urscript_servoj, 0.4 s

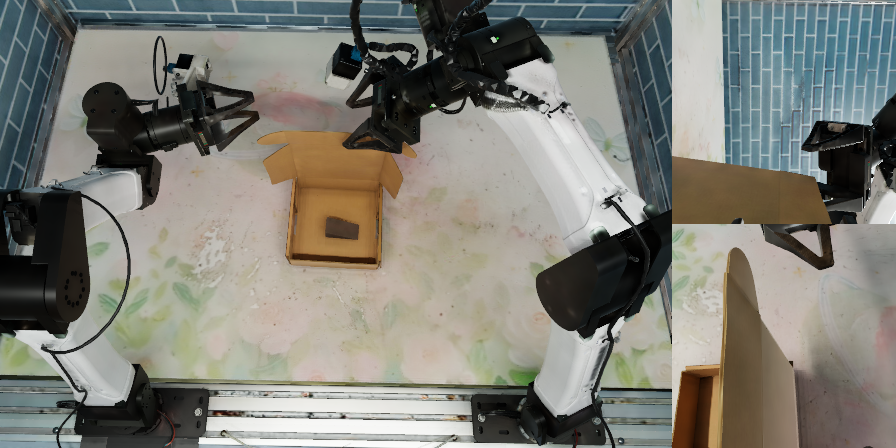R joints 25 117 120 -67 -40 -52, 381 -11 240, 2 73 -69, 100 -6 -4, 63. L joints 0 110 55 60 73 -94, 423 144 209, 28 -96 1, 4 3 100, 42. Camera 0 9 839, 36 0 -93, 2 -100 0
servoj([0.4368, 2.0405, 2.0887, -1.1780, -0.7010, -0.9071]) # right
rq_move(81) # right
servoj([-0.0039, 1.9251, 0.9646, 1.0413, 1.2765, -1.6468]) # left
rq_move(139) # left

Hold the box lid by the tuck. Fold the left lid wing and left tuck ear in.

servoj([0.4353, 2.0383, 2.0934, -1.1827, -0.7172, -0.8947]) # right
rq_move(83) # right
servoj([-0.0031, 1.9302, 0.9620, 1.0499, 1.2832, -1.6450]) # left
rq_move(137) # left
